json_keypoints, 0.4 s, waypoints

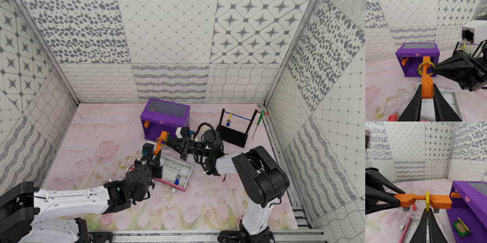R 326 -5 196, 22 98 -2, 98 -22 1, 4. L 271 39 209, 94 -26 -22, -27 -96 0, 21. Camera -117 -56 884, 63 -1 -78, -1 -100 1
{"right": {"points": [300.0, -121.7, 198.2, 314.8, -2.0, 195.9, 338.2, -7.3, 196.0]}, "left": {"points": [158.4, 70.4, 235.7, 265.8, 19.6, 209.1, 276.7, 58.9, 209.3]}}

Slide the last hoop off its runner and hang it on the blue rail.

{"right": {"points": [307.7, -124.4, 199.3, 346.1, -10.3, 195.8, 364.4, -18.2, 195.9]}, "left": {"points": [158.4, 70.5, 235.6, 268.5, 29.7, 209.1, 273.9, 48.9, 209.2]}}
